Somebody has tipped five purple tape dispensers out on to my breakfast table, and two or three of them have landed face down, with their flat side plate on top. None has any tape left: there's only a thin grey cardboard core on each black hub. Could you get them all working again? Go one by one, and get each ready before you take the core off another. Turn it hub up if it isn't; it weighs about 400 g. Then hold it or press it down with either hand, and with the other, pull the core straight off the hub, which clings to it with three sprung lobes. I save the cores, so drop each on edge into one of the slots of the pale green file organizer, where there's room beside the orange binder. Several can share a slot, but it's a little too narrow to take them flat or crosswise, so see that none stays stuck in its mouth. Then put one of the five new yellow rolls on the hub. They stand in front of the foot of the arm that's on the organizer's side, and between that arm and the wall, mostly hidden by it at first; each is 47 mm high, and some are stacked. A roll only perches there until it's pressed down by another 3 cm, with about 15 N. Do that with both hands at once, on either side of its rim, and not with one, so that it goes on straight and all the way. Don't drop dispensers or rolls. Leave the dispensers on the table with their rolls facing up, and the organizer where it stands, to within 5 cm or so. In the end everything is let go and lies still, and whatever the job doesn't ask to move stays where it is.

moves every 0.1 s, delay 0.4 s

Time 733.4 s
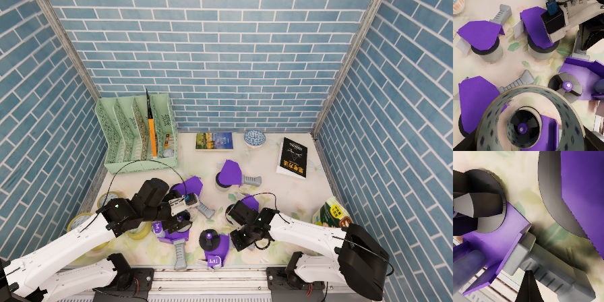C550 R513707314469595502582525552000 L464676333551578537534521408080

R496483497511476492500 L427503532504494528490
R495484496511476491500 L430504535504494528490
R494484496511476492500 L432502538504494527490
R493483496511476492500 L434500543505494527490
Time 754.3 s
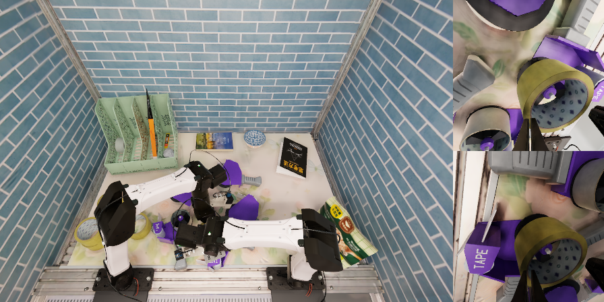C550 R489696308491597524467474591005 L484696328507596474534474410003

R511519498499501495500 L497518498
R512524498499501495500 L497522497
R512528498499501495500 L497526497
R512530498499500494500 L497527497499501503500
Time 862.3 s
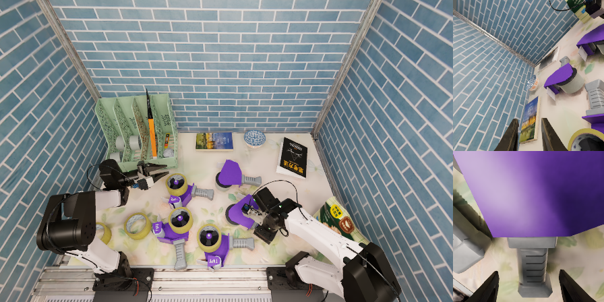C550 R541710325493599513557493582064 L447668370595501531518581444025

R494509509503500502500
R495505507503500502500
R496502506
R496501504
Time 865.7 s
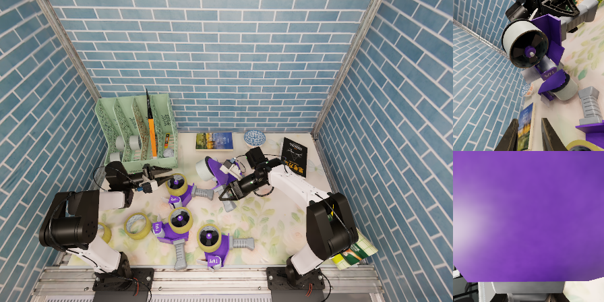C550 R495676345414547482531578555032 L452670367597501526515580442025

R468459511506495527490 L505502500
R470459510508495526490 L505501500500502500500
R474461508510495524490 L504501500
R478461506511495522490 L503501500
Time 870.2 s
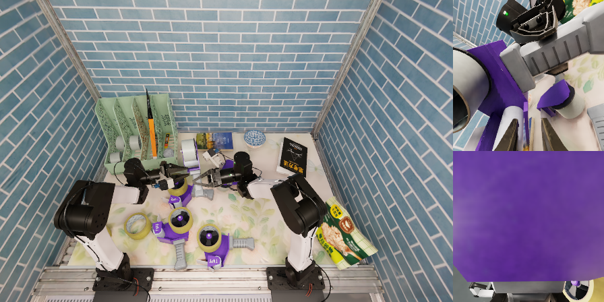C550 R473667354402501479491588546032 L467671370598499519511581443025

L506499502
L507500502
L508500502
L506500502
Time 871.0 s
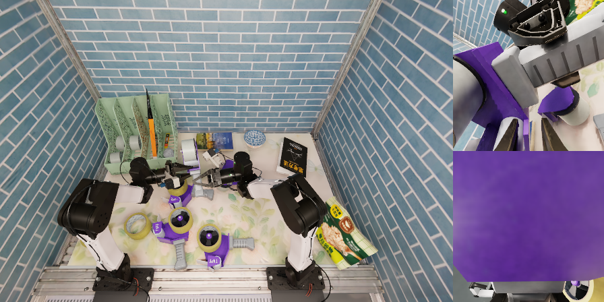C550 R473667354402501479491588546032 L472671371598499519512581443025

hold
L500500500500500500474
L500500500500500500474
L500500500500500500491
L500501498
L500501498
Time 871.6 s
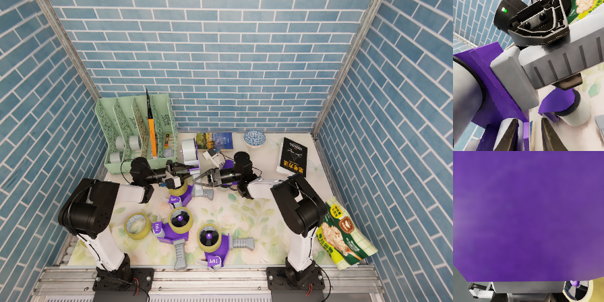C550 R473667354402501479491588546032 L472671371598499520512581443008

L500501498
L500501498
hold
hold
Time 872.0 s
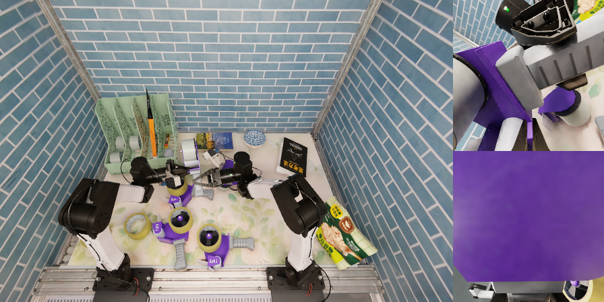C550 R473667354402501479491588546032 L472671371598499520513580442004

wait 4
R500500500500500501524
R500500500500500501524
R500500500500500500521
R500507500496500498500 L500497499
R500507500496500498500 L500497499
R500507500496500498500 L500497499
R508507502497500498500 L501497499
R517506504497500498500 L501497499
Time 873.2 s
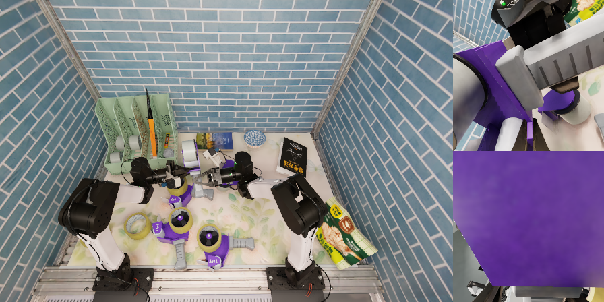C550 R473665354402499479489586549055 L472672371598500521512581443004

R530506506496501498500 L500497500
R543506509496502497500 L500497500
R546506505491508494500 L496497500499499501496
R543508499486513491500 L493497501498498502496
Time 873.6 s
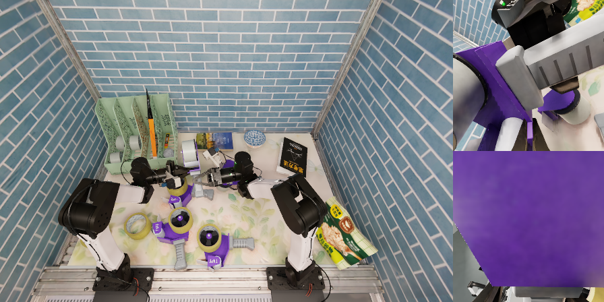C550 R473665354402499478488586549055 L472672371598500521512581443004

R540513491479517488500 L499495498497496504496
R539520491474521485500 L505489495498495506496
R540527494470525484500 L515486493496491511496
R542530496468527483500 L525487492493489515496
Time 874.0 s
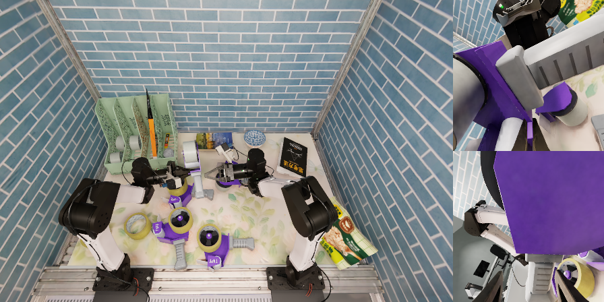C550 R488659358401499488493585553055 L472674370598502519510579439004

R542535495466528483500 L532493491488487519496
R542537494465528483500 L532496494486485521496
R543539492464528483500 L529497497486482522496
R543541490463528483500 L527496496487481522496
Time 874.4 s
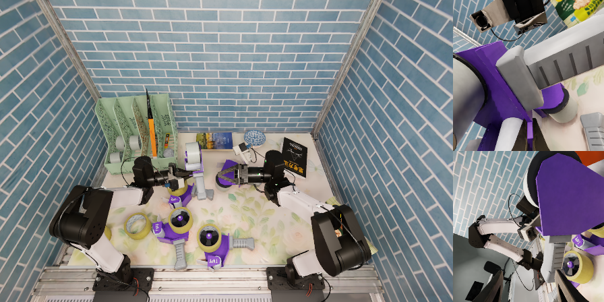C550 R500653354401505509508589545055 L476673367596513523506574434004

R544541488462528484500 L526494494487480522496
R545536487463528485500 L525490494487480520496
R546531486464529486500 L524487493488480519496
R546530484464529486500 L524488494488479518496
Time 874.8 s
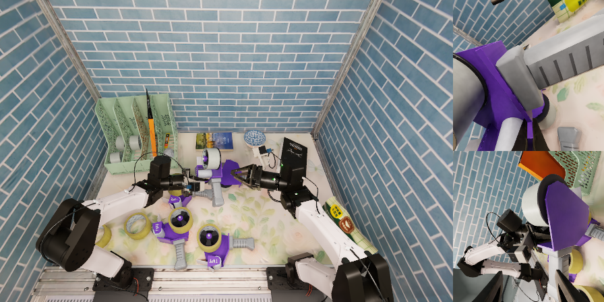C550 R512650352408517535527593526055 L489678360587540527496561421004

R546532482464529487500 L524495492487479519496
R547533480464529487500 L522500490486479519496
R548533478464529487500 L519502487486479519496
R548532477465529488500 L518501486487478519496
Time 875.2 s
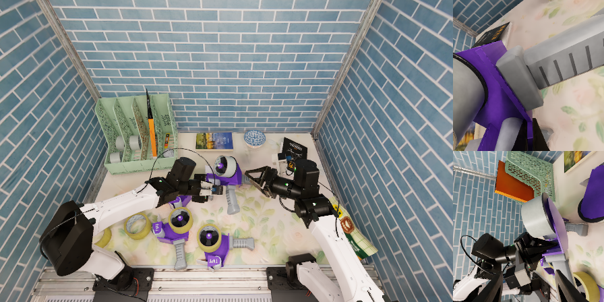C550 R525649349423533554540592500055 L499679353570565529493547412004

R549531475465529488500 L517501484487479518496
R549531473466529489500 L516503482487479518496
R548531471466529489500 L512507480486479519496
R548531471466529489500 L509510479486479520496
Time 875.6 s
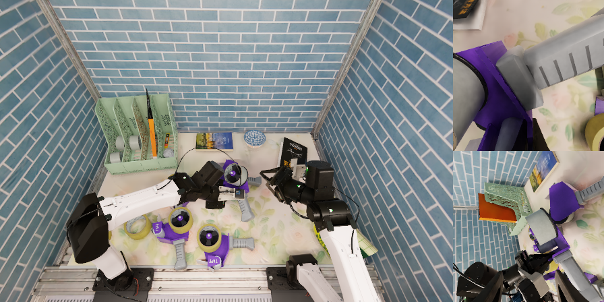C550 R538647347444550566544585473055 L508684345548585524496530405004

R548533470466529490500 L504514478486480521496
R548534470466529490500 L500517478486480521496
R542538470468527491500 L494516482487482520496
R535539470470524492500 L490515485488484518496
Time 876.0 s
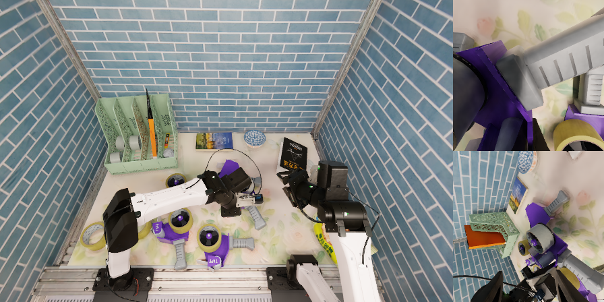C550 R552646342468564570540576449055 L516689337526595515506514401004

R525539474474519494500 L487509490491487515496
R518537478477516495500 L487504493493490512496
R512532481480511497500 L488497496496494508496
R508531482481507498500 L490492498498496505496
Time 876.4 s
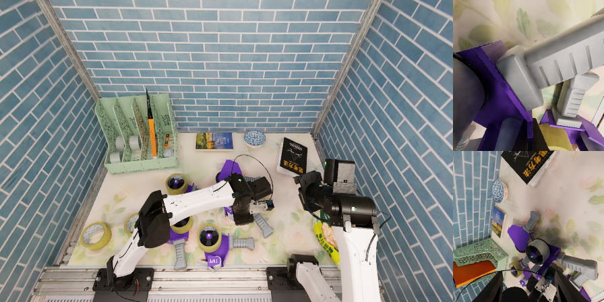C550 R564649338491577563530563428055 L520698331506600503519502402004

R506529483481505499500 L491490499500497504496
R504529483482504500500 L493490500501497503496
R503529483482503500500 L493491501501498503496
R503528483483503500500 L493492501501498503496
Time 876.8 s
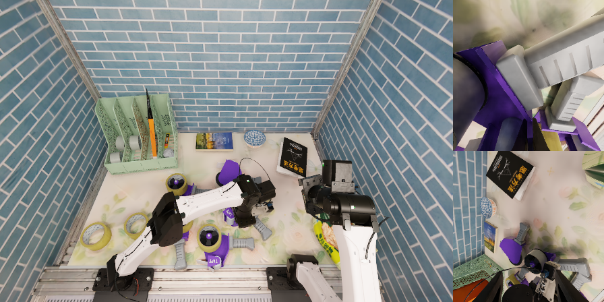C550 R568651337500580560523559422055 L519702330499600498525498403004

R502524484484502500500 L494493501
R501517486488501500500 L495496501
R500509489493501500500 L496499501
R500505492496500500500 L498500502
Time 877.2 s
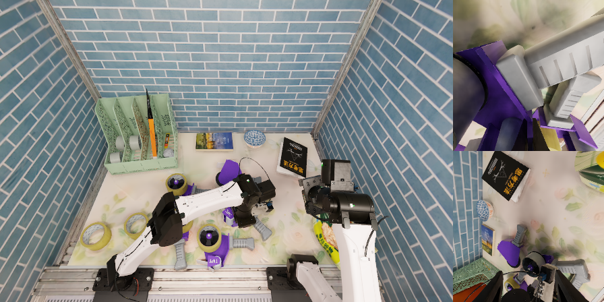C550 R568654336501583556522554419055 L518700329498600497526498403004

R500502495
R500500497
hold
hold
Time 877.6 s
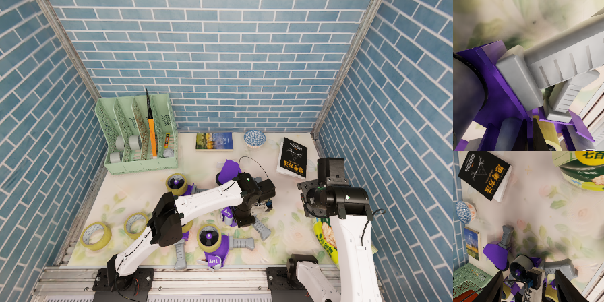C550 R569658334502589546520545413055 L517699329496600497527499404004

hold
hold
hold
R499500502
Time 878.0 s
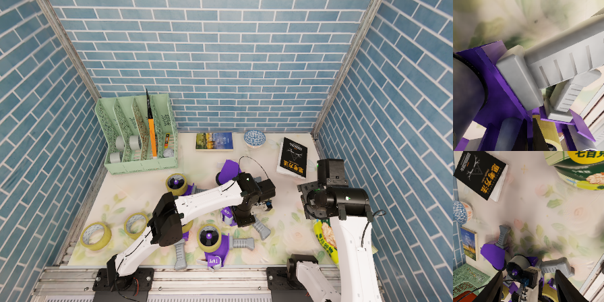C550 R569658333502589546520544413055 L517699330496600498527499404004

R499500502
R499499502
R499499502
R499499502
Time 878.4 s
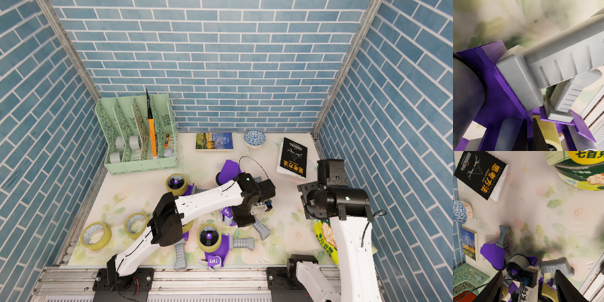C550 R569658333502589546521544413055 L517699330496600498527499404004

R499499502
hold
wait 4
L500508499
L500515499
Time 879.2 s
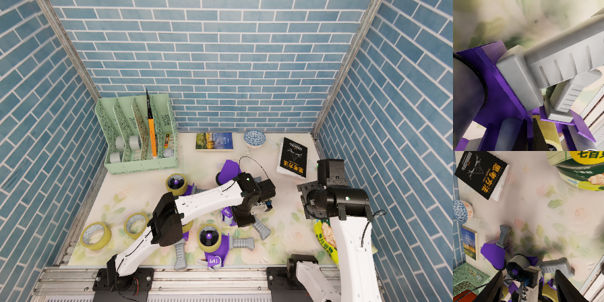C550 R569658333502589546521545413055 L517699330496600498527499404004

L499524499
L497529499
L499524499
L501518500
L502513501
L501513500
L499514499
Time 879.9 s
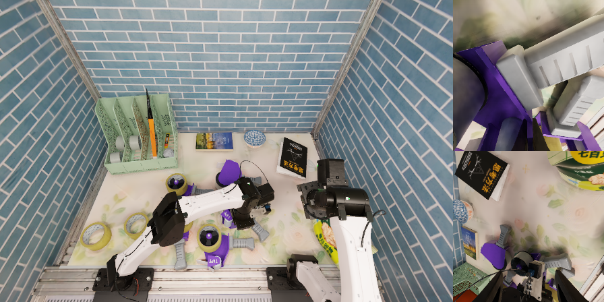C550 R569658333502589546521545413055 L516708329494600497527499404004

L498514499
L496513498
L494512497
L493511496
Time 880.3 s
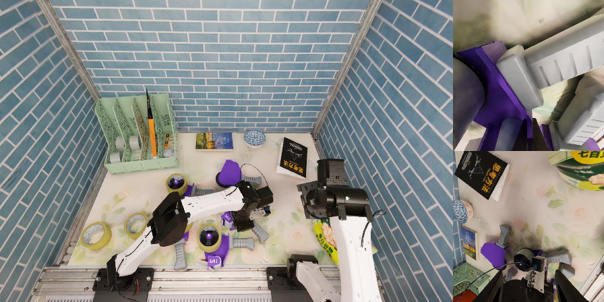C550 R569658333501589546521545413055 L517711330496600498527499404004

L493510496498500502496
L493510495498500503522
L492510495498500503522
L493509495498500503517
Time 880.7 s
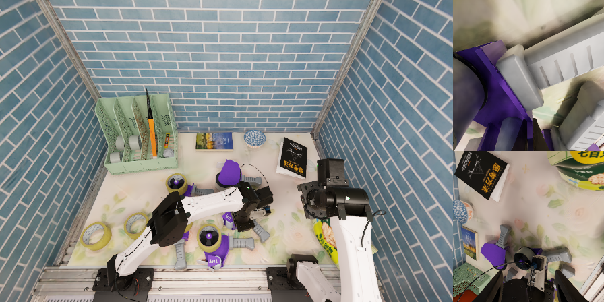C550 R569658333501589546521545413055 L518712330498600500527500404004

L493505496498500503500
L494502496498500503500
L494501497498500503500
L494501497
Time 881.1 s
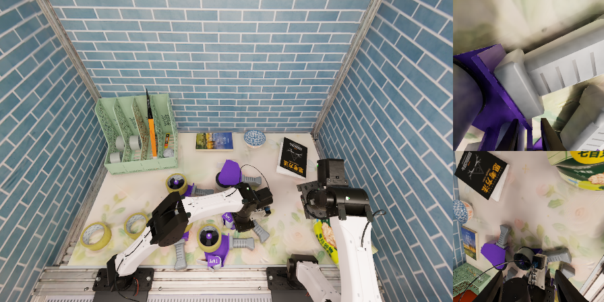C550 R569658333501589546521545413055 L518714330499600500527500404025

L494501497
L496492498
L497483499
R496494500500498500460 L500465500
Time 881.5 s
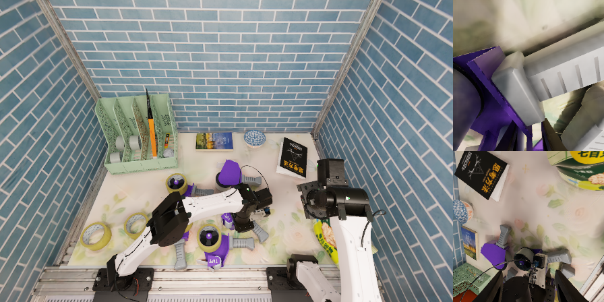C550 R569658333501589546521545413055 L518714330498600499527500404025

R492489500500495500460 L504450501
R478498500500490500464 L505448505503498493500
R466512499499486500484 L502455506505496489500
R457533498498482499500 L495472513507492484500
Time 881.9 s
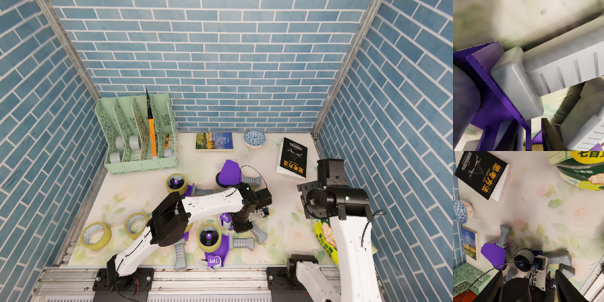C550 R569658333501589546521545413036 L516711329494600498527499404025

R456545500499482498500 L499474524511489475500
R456550503501482498500 L506476537515487467540
R456549507503482499500 L516477547518486461540
R458548510505482500500 L524480549519486459540
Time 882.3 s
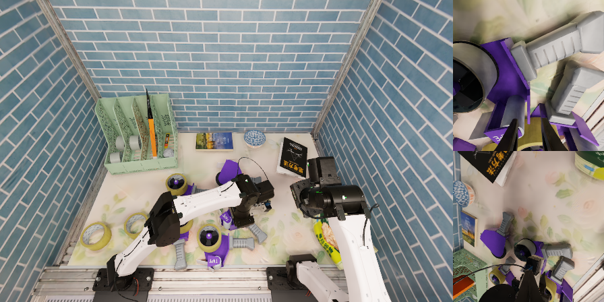C550 R558660333492589545536545418000 L514699328496600499528500404025

R458548512506482501500 L527482548520487459526
R464545512506483501500 L529482544519489461516
R470541512506484501500 L530480541519490463500
R479530510506486501500 L531477534517492467500
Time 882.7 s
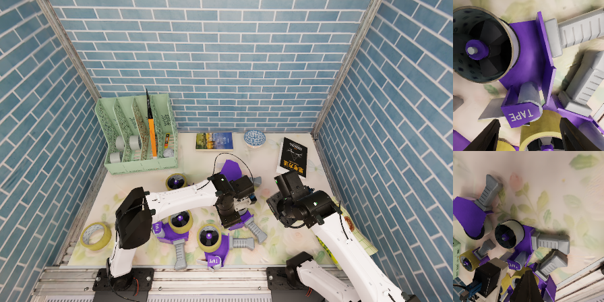C550 R542678331483591538556541428000 L505699336516598510541502409075

R485523508505488502500 L531475528515494471500
R490512505504491502500 L527473524512496477500
R494507503503494501500 L524471522510497482500
R497504501501496500500 L521469519509498485500
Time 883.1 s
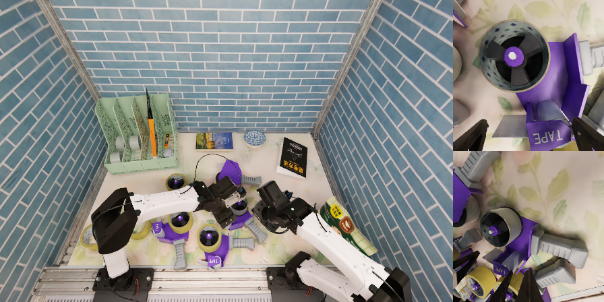C550 R534693333477590536566542437000 L505703342537590522551501414090

R500505499500497499500 L518471516508498487500
R501506498 L516473515507498488500
R501506497 L516473514507498488500
R501505498 L514476513506499490500
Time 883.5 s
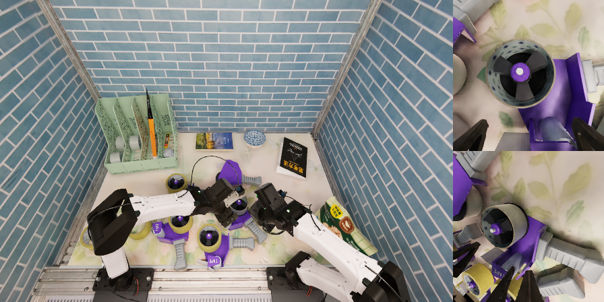C550 R531694335473588538568546443000 L508704344544586527553500415090

R501504498 L511482510505499492500
R501502499 L508489507503500495500
L506493504502500497500
L504496502
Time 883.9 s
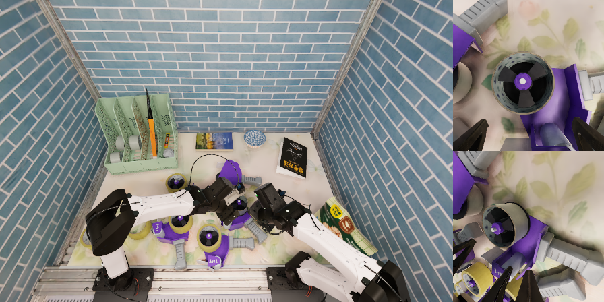C550 R531695335473589537570545444000 L510700346549582531554500416090

L502497501
L501498500
L501498500
hold
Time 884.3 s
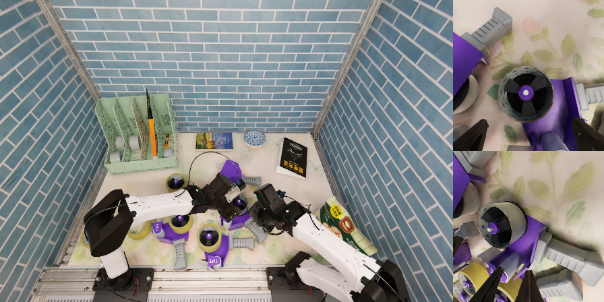C550 R531696334473589537570544444000 L512698348552579533554500416090

hold
hold
L499502499
L499502499
R498506500 L503508503
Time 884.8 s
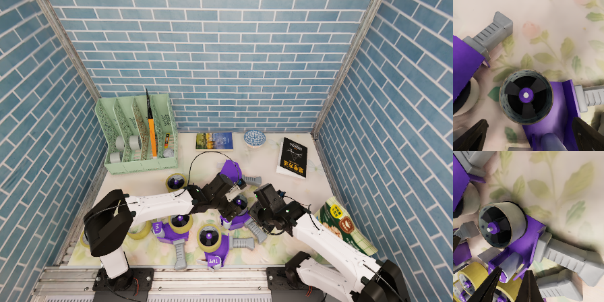C550 R531696334473589537570544444000 L513697348552578533554500416090

R497511501 L507515507
R495521502 L511524511
R492527503 L513535513
R492523504 L510539511
R494514506503502501500 L508535508
R495506508504502502500 L510525508
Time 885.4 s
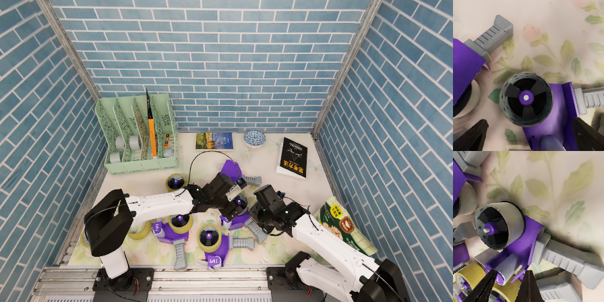C550 R531699334473589536571544444000 L514697350553577534554500416090

R496506507503502501500 L512520509
R498511505 L513520509
R499513504 L512520509
R505515497499502497500 L507518505
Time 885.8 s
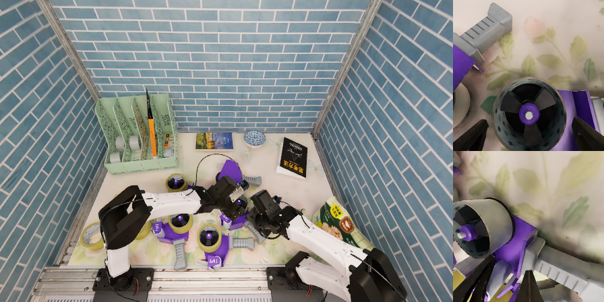C550 R530706334473590535571543444000 L517706352552579534555500416090

R511518489495501495500 L503516503
R517524480490501491500 L501514501
R523530473487501489500 L501513501
R528535466483501486500 L500514501
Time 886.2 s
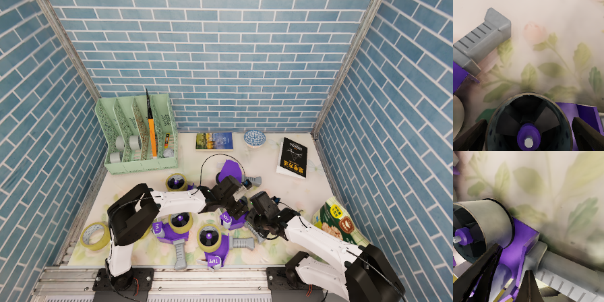C550 R529708335472589537570545445000 L520708355553578534555500416090

R532539460481501484500 L500515500
R531538461481501484500 L499513500499501502478
R531538461481501484500 L499508500499500501479
R531538461481501484500 L501504497499501500488
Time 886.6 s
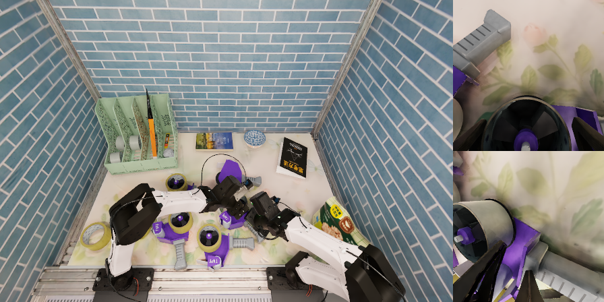C550 R529709335471588537570546445000 L521708355553577534555500416090

R531537462481501485500 L501504496499501500490
R531537462481501485500 L501504496499501500490
R531537461481501485500 L501504497499501500490
R530537461481501485500 L503497499500501498490
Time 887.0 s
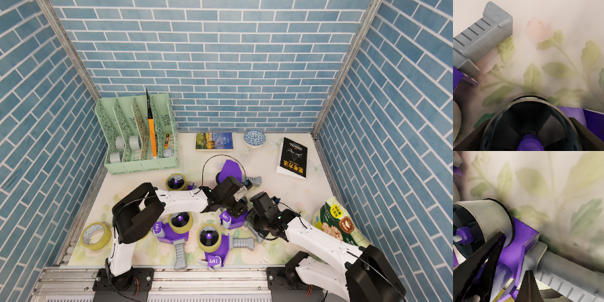C550 R529709335471588537570546445000 L520710356552578535555501416080

R530537461481501485500 L505490501502500497490
R531537461481501485500 L509482503503501494490
R531537462481501485500 L512474505505501492490
R531537461481501485500 L513466507505500491490
R530537461481501485500 L515458508506500490490
R530537461481501485500 L514449508506500490490
R531537461481501485500 L514441508506500490490
R531537462481501485500 L514434508506500489490
R531537462481501484500 L514430509507500489490
R530537462481501484500 L515427509508500488490
R531537462481501484500 L515429509508500487490
R531537462482501484500 L515431509509500486490
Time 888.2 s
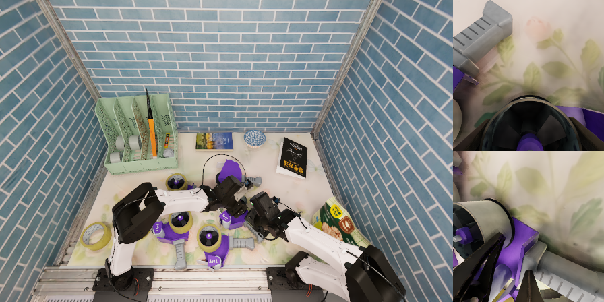C550 R529709335471588537570546445000 L520710356550580533555500416080

R531537462482501484500 L515429509509500485490
R531537462482501484500 L515429509509500485490
R531537462481501484500 L515429509509500485490
R531537462481501484500 L516430509510500485490
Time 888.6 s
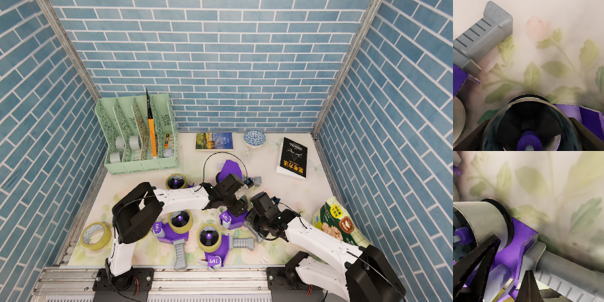C550 R529709335471588537570546445000 L520708356549581532555500416080

R531537462482501484500 L516430509510500485490
R531537462481501484500 L516430510510500485490
R531537462481502484500 L516430510510500485490
R531537462481502484500 L515430510510500485490
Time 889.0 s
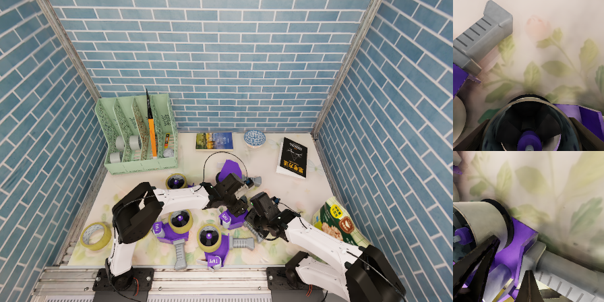C550 R529709335471588537570546445000 L520708356548582532555500416080

R531537462482501484500 L514435509509500486490
R531537462481501484500 L512449507507500489490
R531537462481501484500 L499489500
R531537462481501484500 L489528495495499509490
